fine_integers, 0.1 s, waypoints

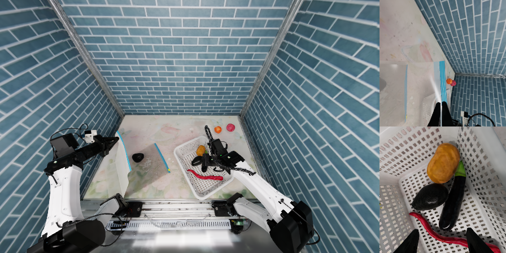R 236 -176 131, 40 24 -89, 7 -97 -23, 57. L 286 325 285, 80 -45 -40, 24 -37 90, 3. Camera -57 -61 801, 64 -1 -77, -1 -100 1
23606,-17569,13087,-28375,-315,-6070,5731,28629,32526,28538,18868,8601,8088,296

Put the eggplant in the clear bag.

22501,-19804,11541,-28848,462,-5476,5690,28630,32522,28502,18949,8574,8051,0
